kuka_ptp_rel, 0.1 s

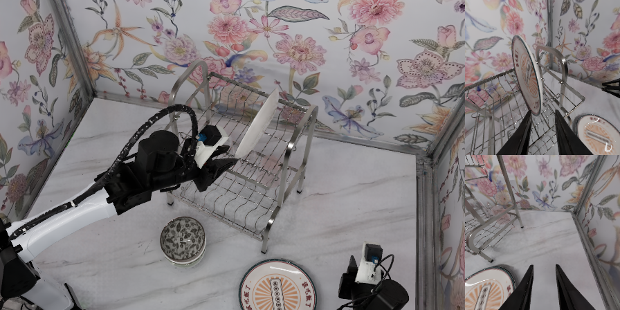R joints -35 34 24 -19 -36 -18, 251 -355 186, 92 9 -38, 10 -100 -1, 32. L joints -43 84 84 -15 4 7, 340 -21 376, 67 -69 -27, -74 -67 -11, 33. Camera -251 -175 1204, 58 14 -80, 24 -97 0

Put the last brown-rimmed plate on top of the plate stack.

R: GRIP(32.7)
L: PTP_REL {A1 -0.07, A2 1.73, A3 1.34, A4 0.21, A5 -0.07, A6 0.09}
L: GRIP(33.7)
